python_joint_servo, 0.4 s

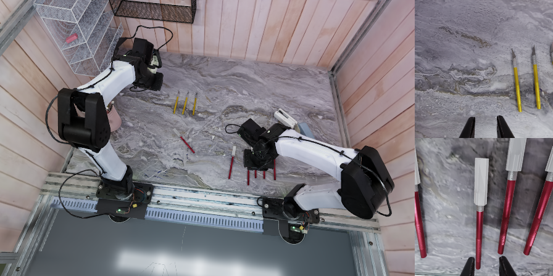R joints 48 75 43 -56 0 44, 131 -160 51, 1 2 -100, 5 -100 -2, 20. L joints -7 95 74 -41 -1 0, 405 260 142, 48 -4 -88, -11 -99 -1, 21. Camera -192 -1 850, 47 3 -88, 11 -99 2
right.servo_j([0.832, 1.313, 0.745, -0.981, 0.001, 0.776])
right.gripper.move(0.020)
left.servo_j([-0.121, 1.657, 1.299, -0.720, -0.010, 0.001])
left.gripper.move(0.021)

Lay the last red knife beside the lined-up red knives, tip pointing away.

right.servo_j([0.929, 1.504, 0.932, -1.004, 0.001, 0.746])
right.gripper.move(0.021)
